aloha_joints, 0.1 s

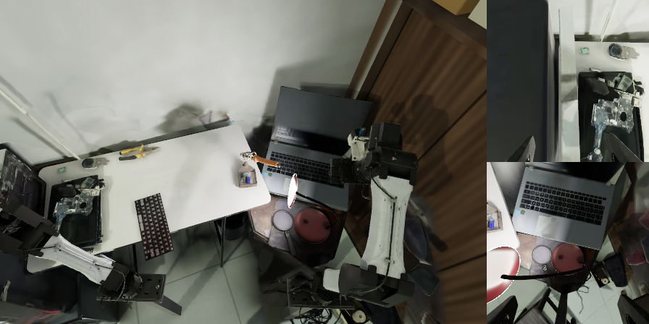R joints -13 77 98 -84 -7 -11, 277 -350 301, 46 2 -89, 0 -100 -3, 95. L joints 71 119 133 -81 27 44, 219 717 260, 54 19 -82, 36 -93 2, 66. Camera -143 -48 948, 57 1 -82, 3 -100 1
[1.247, 2.070, 2.325, -1.421, 0.466, 0.771, 0.70, -0.223, 1.350, 1.715, -1.468, -0.122, -0.187, 1.00]

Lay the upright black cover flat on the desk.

[1.231, 2.043, 2.195, -1.302, 0.460, 0.753, 0.70, -0.223, 1.350, 1.715, -1.468, -0.122, -0.187, 1.00]
